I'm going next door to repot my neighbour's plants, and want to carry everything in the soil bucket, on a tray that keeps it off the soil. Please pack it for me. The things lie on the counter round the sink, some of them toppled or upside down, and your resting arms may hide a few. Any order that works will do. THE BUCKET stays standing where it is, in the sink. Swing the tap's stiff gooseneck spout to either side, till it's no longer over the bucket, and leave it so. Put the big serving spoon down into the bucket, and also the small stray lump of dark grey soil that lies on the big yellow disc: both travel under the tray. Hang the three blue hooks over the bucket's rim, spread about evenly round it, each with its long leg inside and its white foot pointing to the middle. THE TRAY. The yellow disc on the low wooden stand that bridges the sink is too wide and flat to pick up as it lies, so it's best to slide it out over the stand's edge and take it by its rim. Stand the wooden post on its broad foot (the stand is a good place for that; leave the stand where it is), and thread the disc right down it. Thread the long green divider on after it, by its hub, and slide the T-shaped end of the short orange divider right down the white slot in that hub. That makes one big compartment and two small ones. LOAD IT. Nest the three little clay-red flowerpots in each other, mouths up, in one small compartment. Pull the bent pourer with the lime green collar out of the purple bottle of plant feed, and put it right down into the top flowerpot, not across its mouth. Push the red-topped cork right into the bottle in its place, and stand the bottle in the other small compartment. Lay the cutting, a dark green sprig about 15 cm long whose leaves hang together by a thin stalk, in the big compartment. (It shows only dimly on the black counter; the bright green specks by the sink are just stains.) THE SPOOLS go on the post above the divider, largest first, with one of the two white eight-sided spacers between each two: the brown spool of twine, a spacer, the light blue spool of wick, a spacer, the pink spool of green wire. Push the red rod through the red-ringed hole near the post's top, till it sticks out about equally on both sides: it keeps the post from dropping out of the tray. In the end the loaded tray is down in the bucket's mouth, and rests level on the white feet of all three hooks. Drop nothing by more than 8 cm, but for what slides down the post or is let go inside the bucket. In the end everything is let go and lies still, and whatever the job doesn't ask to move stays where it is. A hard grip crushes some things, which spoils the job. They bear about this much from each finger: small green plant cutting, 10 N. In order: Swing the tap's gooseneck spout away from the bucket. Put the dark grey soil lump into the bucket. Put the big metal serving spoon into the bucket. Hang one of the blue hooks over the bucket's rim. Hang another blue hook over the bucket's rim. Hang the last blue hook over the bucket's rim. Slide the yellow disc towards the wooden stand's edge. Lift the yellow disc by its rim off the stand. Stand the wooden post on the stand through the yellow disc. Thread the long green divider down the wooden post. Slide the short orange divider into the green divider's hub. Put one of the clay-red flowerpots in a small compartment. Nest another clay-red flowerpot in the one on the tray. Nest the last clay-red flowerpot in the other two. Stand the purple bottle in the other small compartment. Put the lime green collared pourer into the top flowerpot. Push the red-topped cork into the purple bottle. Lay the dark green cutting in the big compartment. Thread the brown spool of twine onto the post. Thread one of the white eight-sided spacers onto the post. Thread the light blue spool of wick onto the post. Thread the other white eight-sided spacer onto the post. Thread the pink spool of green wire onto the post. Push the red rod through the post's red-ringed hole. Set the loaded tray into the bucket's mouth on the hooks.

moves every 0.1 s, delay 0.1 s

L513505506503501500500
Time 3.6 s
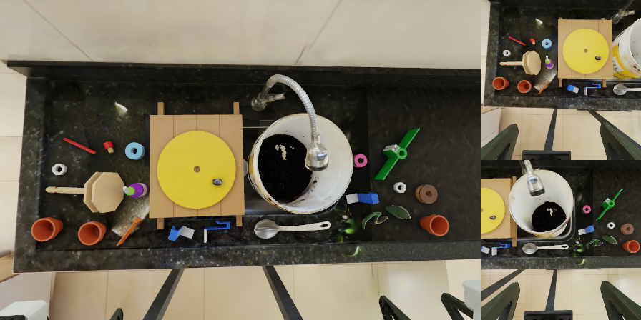C584 R568582207501588548600498502092 L453581206499588547600499504092

L525511512505501500500
L534514515507501501500
L522510511505499502500
L521509512506498502500
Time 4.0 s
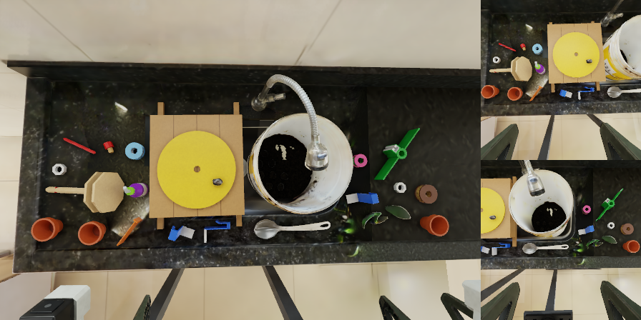C584 R568582207501588548600498502092 L463585209502586551600498499092

L525510516507498501500
L532514518508499501500
L520511512505498502500
L520510512505498502500
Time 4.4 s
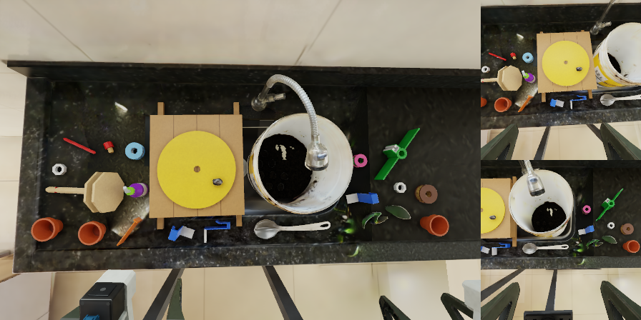C584 R568582207501588548600498502092 L473590214504582557600498497092

L525508515508499501500
L532512518509500501500
L533516517508500502500
L533515517508499502500
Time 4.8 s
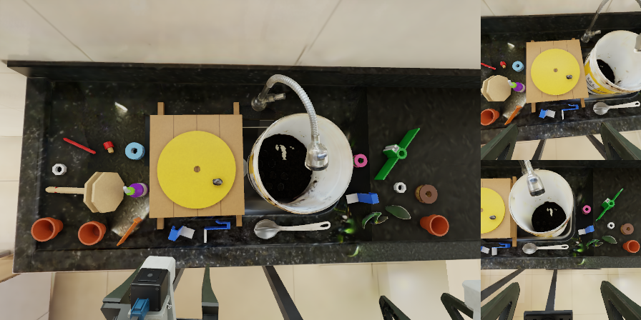C584 R568582207501588548600498502092 L484593219507576564600496494092

L532514517508499502500
L532514517509499502500
L532514517509499502500
L532515516508500503500
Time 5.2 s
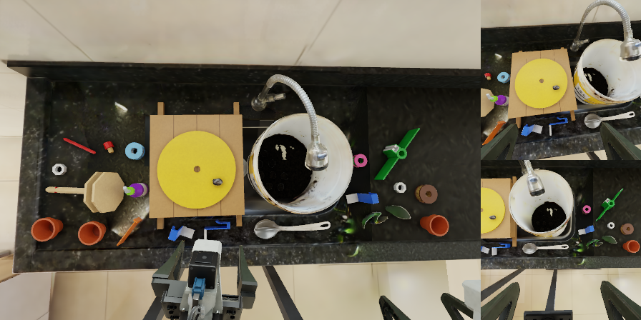C584 R568582207501588548600498502092 L497597224510570571599496491092

L533511518509500502500
L534506519510501502500
L535502519511501502500
L524498513509501502500
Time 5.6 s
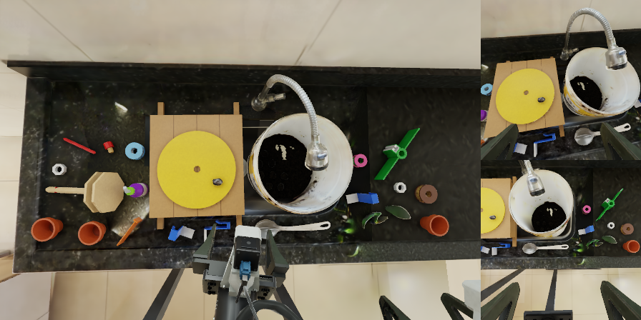C584 R568582207501588547600498502092 L510602230512563576599496488092

L526497514509501502500
L531496517511501501500
L538501520511502502500
L539504519510502502500
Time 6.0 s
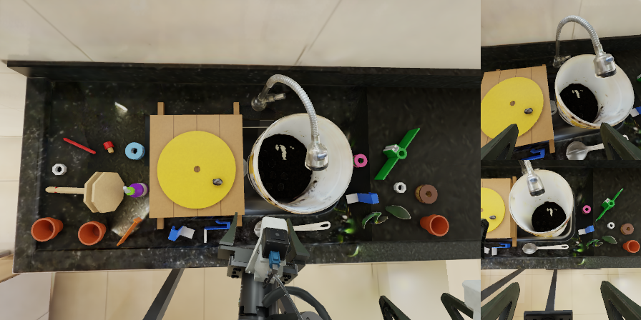C584 R568582207501588547600498502092 L520606234514557581599496486092

L539502520511502502500
L539499519512502501500
L540500519512502502500
L539501518511501502500
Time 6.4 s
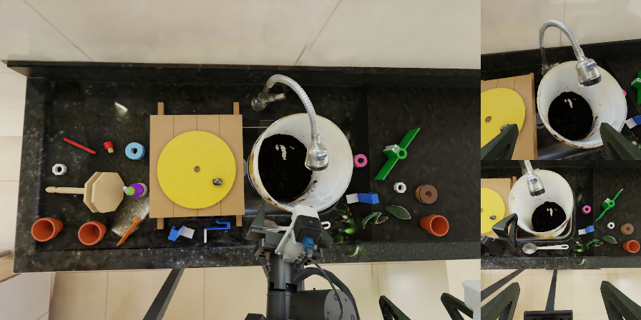C584 R568582207501588547600498502092 L532610240517549585598497482092

L535501517510501502500
L527497513509501502500
L518495514507500502500
L513494516507499501500
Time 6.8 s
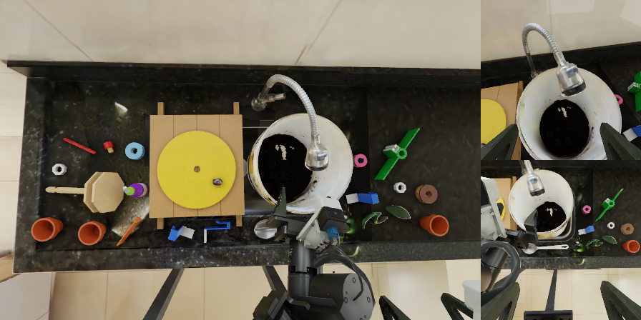C584 R568582207501588547600498502092 L541615244518544588598499480092

L511494517506499501500
L508496516505498501500
L506495515505498501500
L505493514505498500500
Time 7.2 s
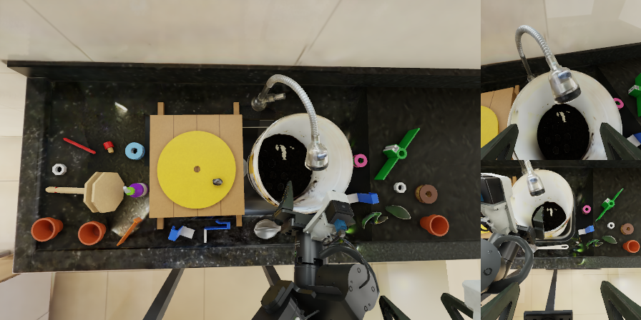C584 R568582207501588547600498502092 L545616247519542589598500479092

L504493514505498500500
L503492512504498500500
L503491512503499500500
L505489512503500499500
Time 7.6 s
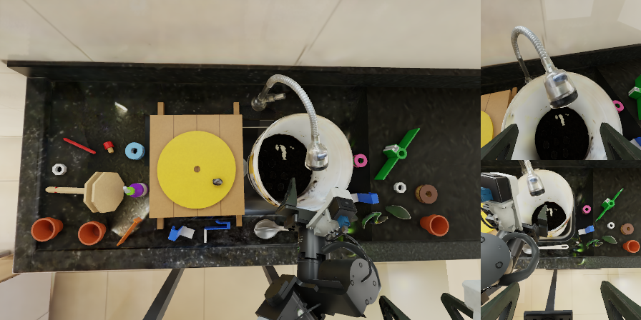C584 R568582207501588547600498502092 L546617249519541589598500479092

L504490511503501499500
L502492509
L501494508
L502494508
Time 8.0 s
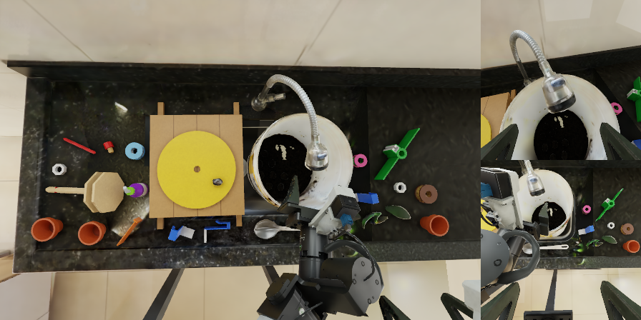C584 R568582207501588547600498502092 L547616249520540589598500478092

L501494508
L501493508
L501494506
L501495504
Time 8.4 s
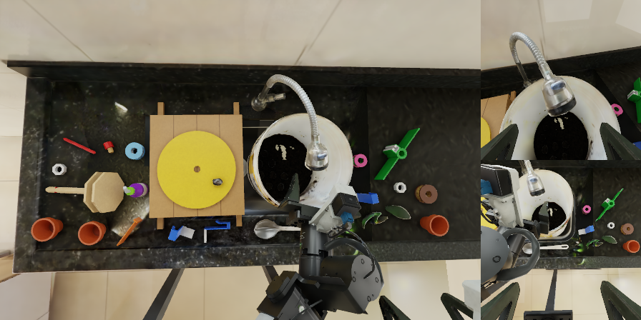C584 R568582207501588547600498502092 L547615251520539590598500478092

L501498502
hold
hold
hold
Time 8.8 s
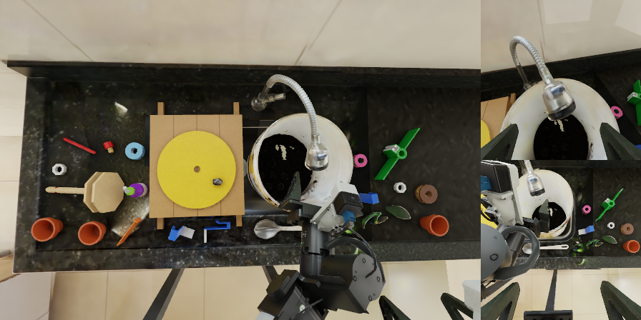C584 R568582207501588547600498502092 L548615251520538590598500478092

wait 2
L503505511499499500500
L507510521498499501500
L509515529498499502500
L509518531
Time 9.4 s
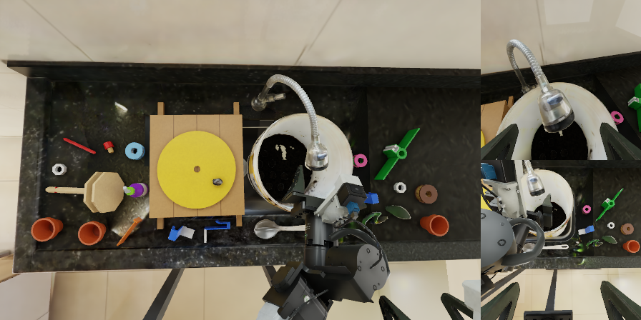C584 R568582207501588547600498502092 L550616258519538590598500480092

L511516530
L512514530
L500499518500502499500
L487487506502503498500
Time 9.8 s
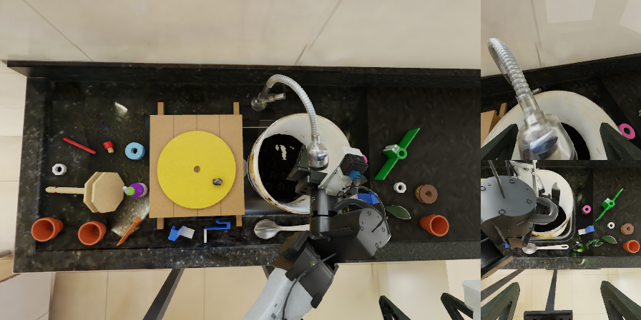C584 R568582207501588547600498502092 L553620268518539590598500480092

L475486495501505499500
L466488486500506501500
L464481482501508500500
L464479481501509499500
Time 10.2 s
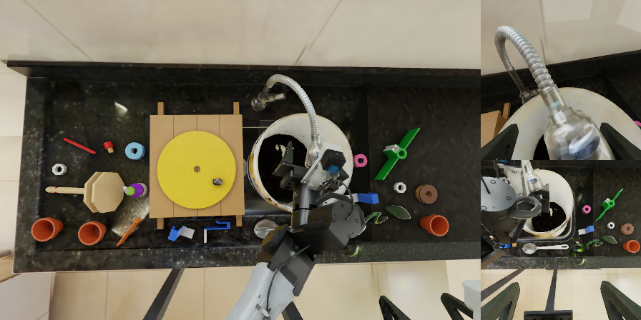C584 R568582207501588547600498502092 L544623267523539589597500475092

L463481482501509499500
L461482483501508499500
L459483486501508500500
L457484489502508500500
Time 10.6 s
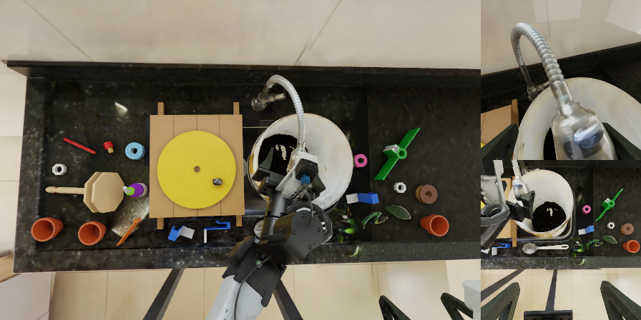C584 R568582207501588547600498502092 L533623263531540586594499466092

L457484492502508500500
L456486494502507500500
L455486496502507500500
L456487497502508501500
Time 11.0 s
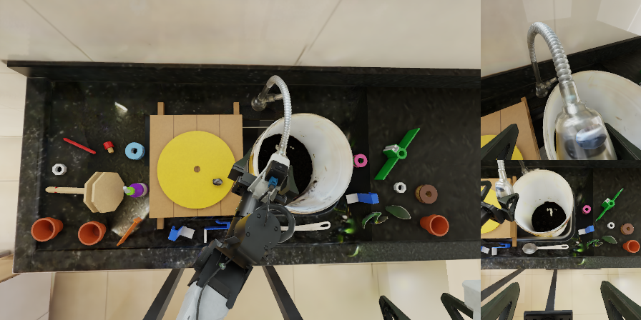C584 R568582207501588547600498502092 L521623263539539583591499458092

L457488499502508501500
L460488500502509500500
L465493504500510501500
L468498507499510501500
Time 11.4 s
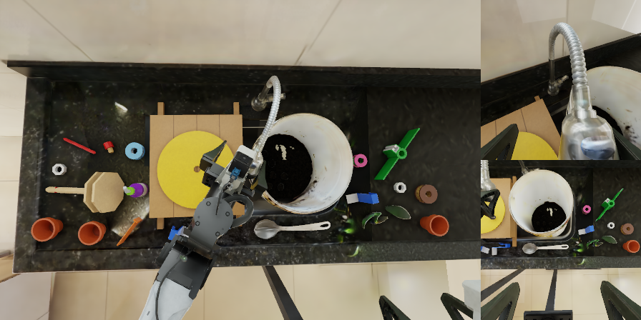C584 R568582207501588547600498502092 L507623267544540581588499453092

L470497509500511501500
L472495511500511500500
L474495514501511500500
L476496516501512500500
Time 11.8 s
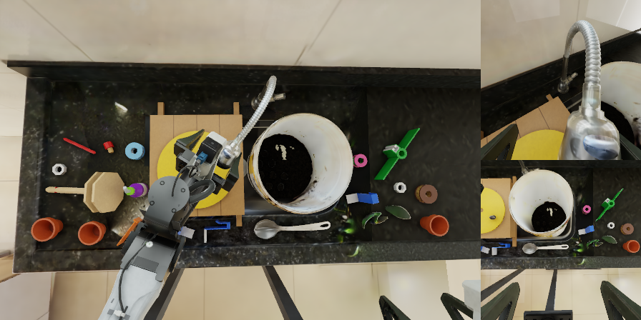C584 R568582207501588547600498502092 L495622272549540577584499446092

L477497518500512500500
L478497520500512500500
L481497521501511499500
L486497518501510499500
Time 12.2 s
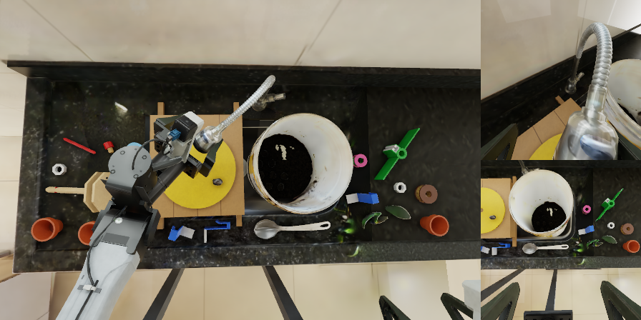C584 R568582207501588547600498502092 L485622281556541572579499439092

L491497514501509500500
L494497511501507500500
L496496509502506500500
L496497508501505499500
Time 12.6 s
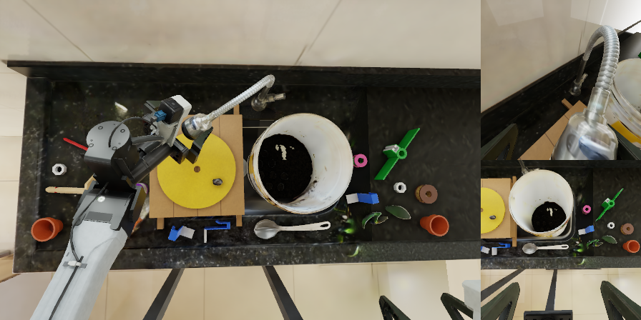C584 R568582207501588547600498502092 L482622286561540568575499434092

L496497506501504499500
L495497506500503500500
L495497505
L495497506501502500500
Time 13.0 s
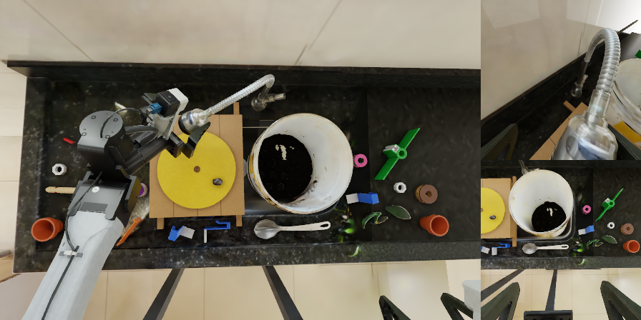C584 R568582207501588547600498502092 L481621289564539567573499431092

L495497506
L496498503
L498498501
L499498499
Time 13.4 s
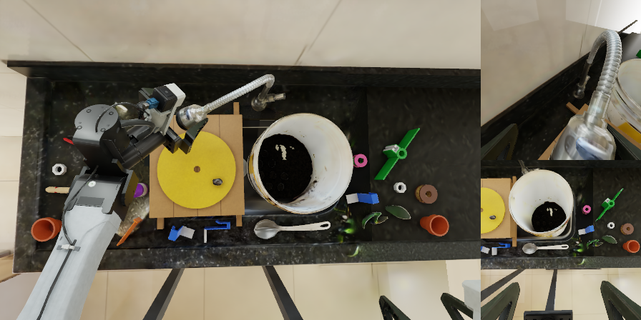C584 R568582207501588547600498502092 L480621290564538567572500430092

L499499499
hold
hold
hold
hold
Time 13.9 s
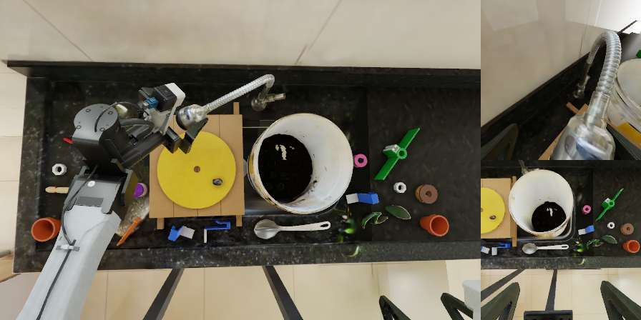C584 R568582207501588547600498502092 L480621290564538566572500430092

hold
L491489488
L484479476501500500500
L478477466501501501500
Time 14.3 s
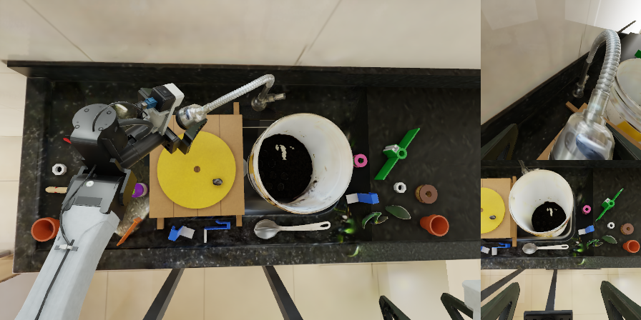C584 R568582207501588547600498502092 L478622289564540565572498430092

L477472462502503501500
L493482459502511504500
L508499456499518508500
L524514459498522510500
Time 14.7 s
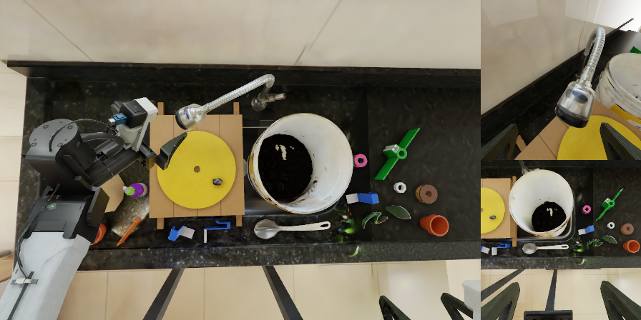C584 R568582207501588547600498502092 L470619278566544561569498427092

L532518464500524510500
L529511473503521507500
L530511471503522508500
L530515467501525509500
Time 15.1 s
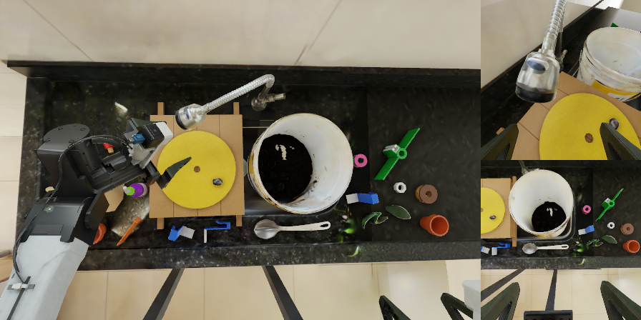C584 R568582207501588547600498502092 L474626269571554545555498416092

L525510476503520507500
L521512479505520509460
L519521474501520511460
L521526470500523512471
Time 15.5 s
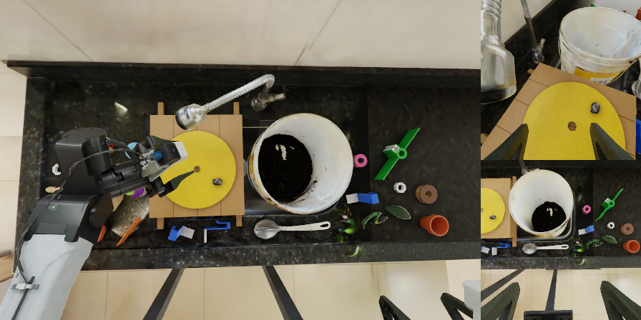C584 R568582207501588547600498502092 L478630260573562530539498408053

L522525471501523512488
L518519478503520509495
L518515484503516507500
L518513487503513505500
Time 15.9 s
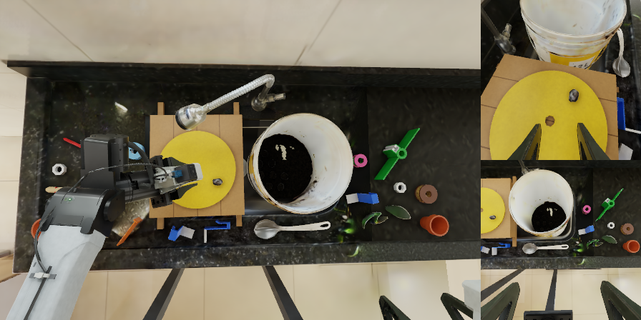C584 R568582207501588547600498502092 L481636252571569515521499402041

L520514487501512504500
L519514487500510503500
L517512489499509502500
L515511489499507502500
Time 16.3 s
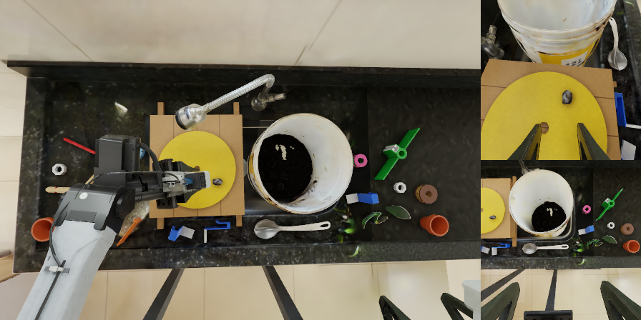C584 R568582207501588547600498502092 L484639249570571510513501401041

L513509491500506501500
L512509493499504501500
L511511494498502500500
L511514496
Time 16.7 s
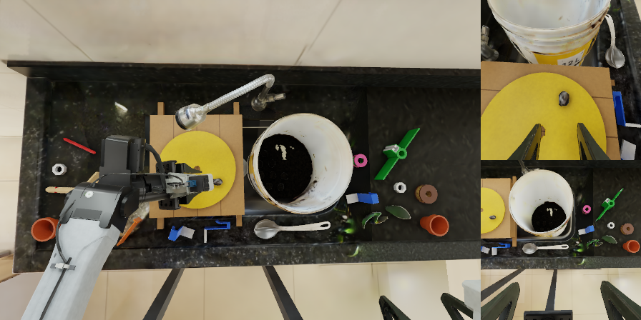C584 R568582207501588547600498502092 L485640249570571508511501401041

L511513495
L511511493497501500500
L511508493
L510507492
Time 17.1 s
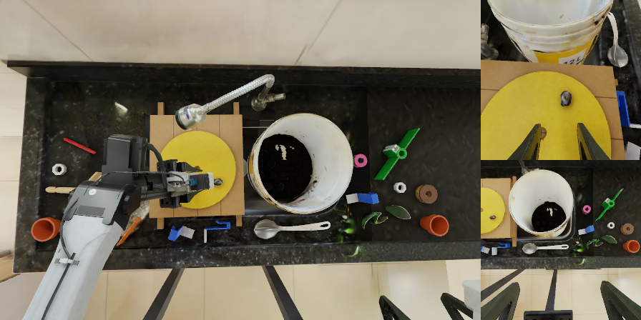C584 R568582207501588547600498502092 L485641250570571509511502401041

L510508491497501500500
L510507492497501500500
L509508491497501500500
L505506493
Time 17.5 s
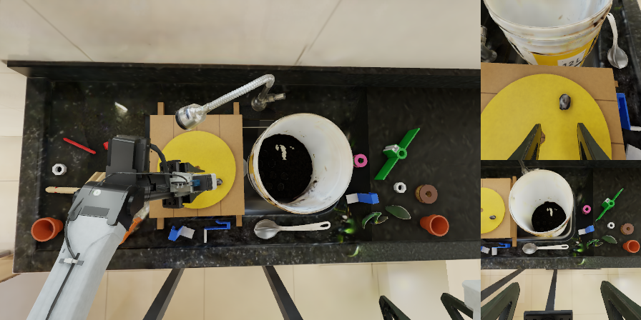C584 R568582207501588547600498502092 L487642249570571507510501400041

L501504496
hold
hold
hold
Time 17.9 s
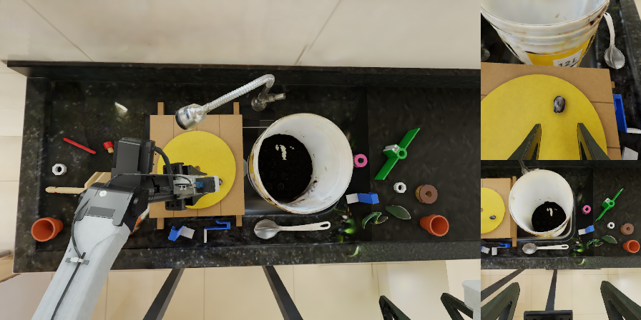C584 R568582207501588547600498502092 L488644248570571506510499400041

L506505501
L511510502
L511511500
L511514498
L509515499
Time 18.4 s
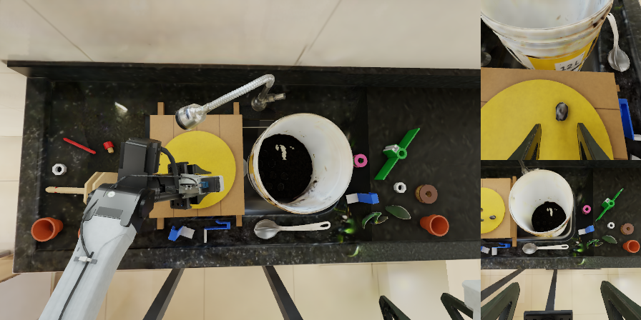C584 R568582207501588547600498502092 L491645249570571508509502400041

L508514499
L508513498
L507511498
L506511499
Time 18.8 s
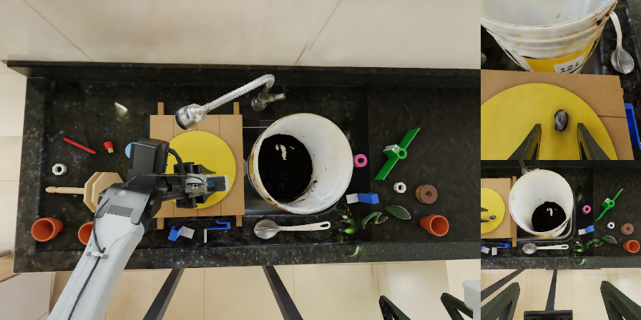C584 R568582207501588547600498502092 L493648249570571508510501400041

L506511499
L505511499
L504509498
L502507498
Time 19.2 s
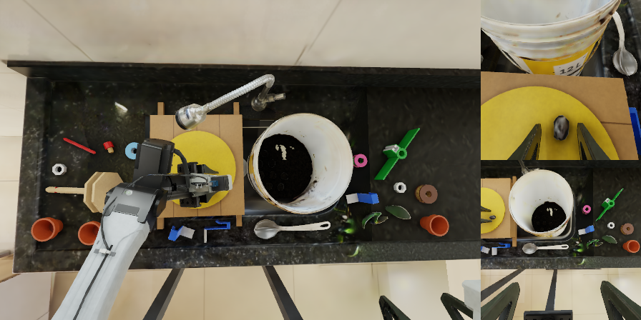C584 R568582207501588547600498502092 L495650249570571508510501400041

L501506499
L501505499
L501505499
L501504499
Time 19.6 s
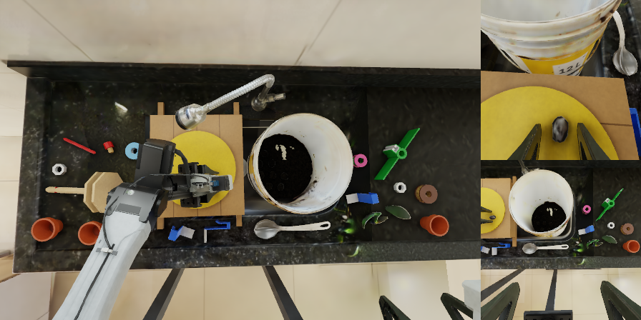C584 R568582207501588547600498502092 L495651249570571507510500400041

L501502500
hold
hold
L500499500500501500460
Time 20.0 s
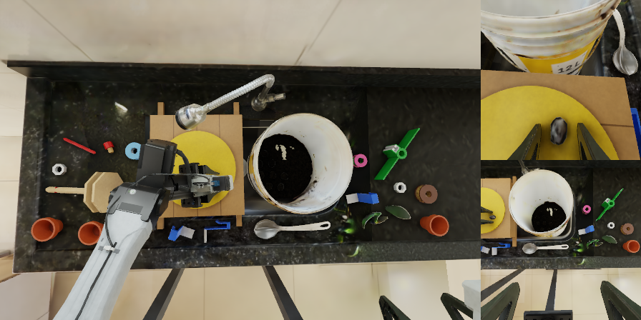C584 R568582207501588547600498502092 L495651248570571507510500400041

L500499501500501500460
L500498501500501500485
L500498501501501500485
L501498503501501500485
L500498502
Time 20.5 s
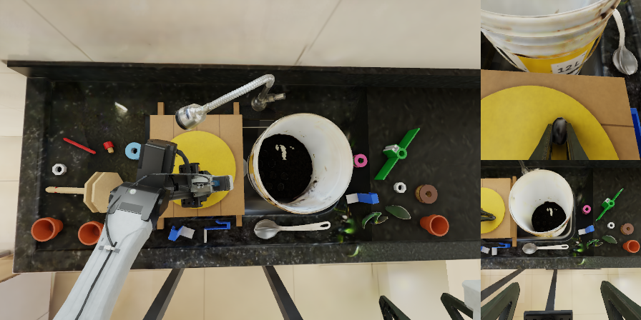C584 R568582207501588547600498502092 L495651248570572506510499400016

L500498502
hold
hold
hold
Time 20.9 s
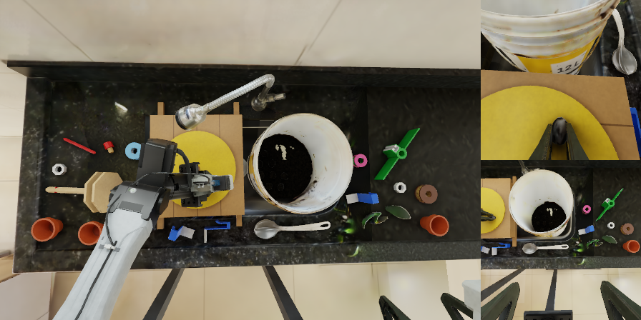C584 R568582207501588547600498502092 L495651248569572506509499400016

hold
hold
L501477502502499499490
L501455503504498499490
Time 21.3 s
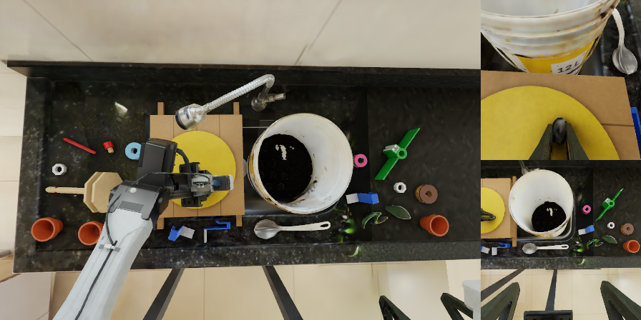C584 R568582207501588547600498502092 L495651248569572505509499400016

L518442506506496498490
L535432509508493497490
L545436508507491497490
L544447506504489498490
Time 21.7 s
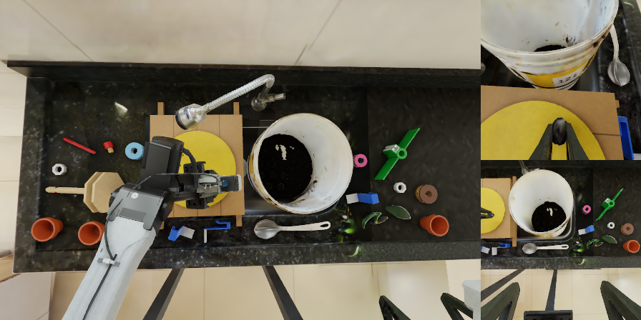C584 R568582207501588547600498502092 L504639249570571509510503401016

L538458505501487498490
L522468506501488499490
L524474505500488499490
L529479506500488499490
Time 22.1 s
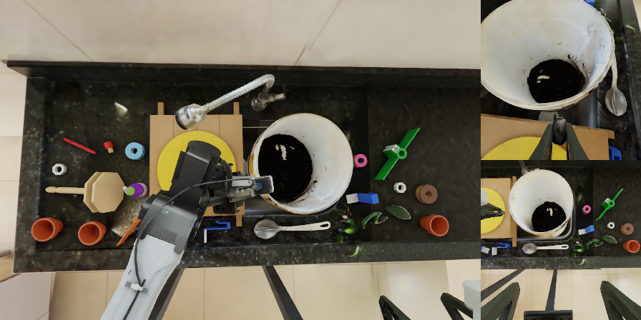C584 R568582207501588547600498502092 L515635248569571513517501401016

L538482506499488499490
L528486504499490499490
L527493505498489499490
L529500506498488500490
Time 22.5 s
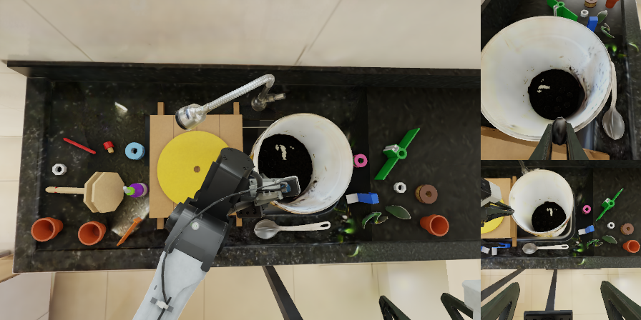C584 R568582207501588547600498502092 L527631248569570517523501403016

L534499507498488500490
L528499504498490500490
L515506504498491500490
L505513506499492500490
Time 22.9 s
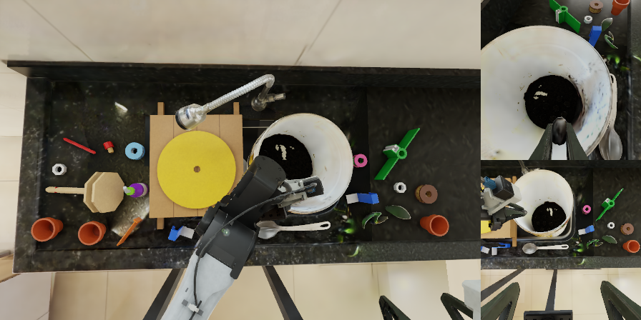C584 R568582207501588547600498502092 L538632247568571520528500404016

L501517505499493501490
L500521500497495502490
L500524496496496502490
L500524496496496502490
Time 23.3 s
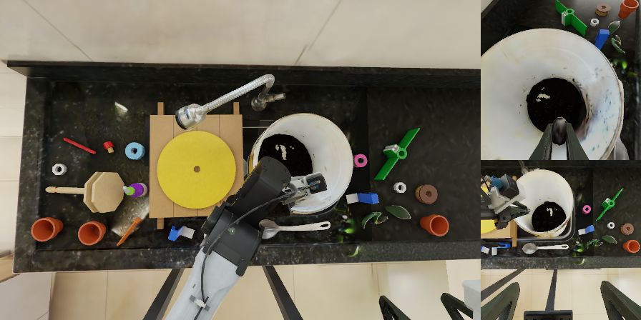C584 R568582207501588547600498502092 L539634249567570524531502405016

L499522495496496502490
L499520495497497502490
L498517496497497502490
L498517498497497502490
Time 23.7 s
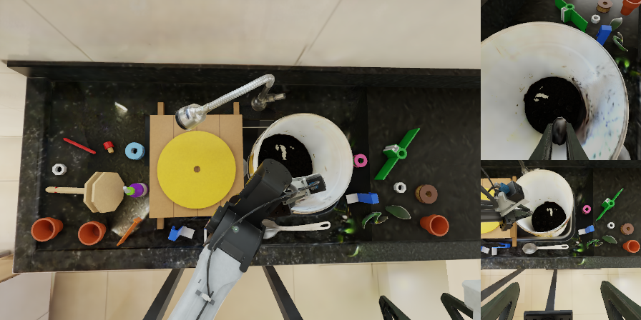C584 R568582207501588547600498502092 L540637249567571524532501405016

L498517500498497501490
L498515500498497501490
L497512498498497501490
L496511497497497501490
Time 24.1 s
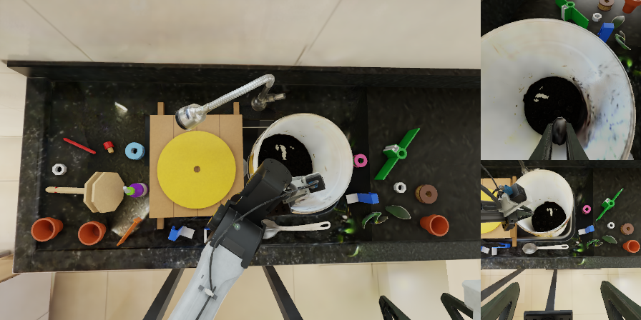C584 R568582207501588547600498502092 L540639249567570524532502405016

L496510497497497501490
L496510497497497502490
L496510497497497502490
L497508498498498501490
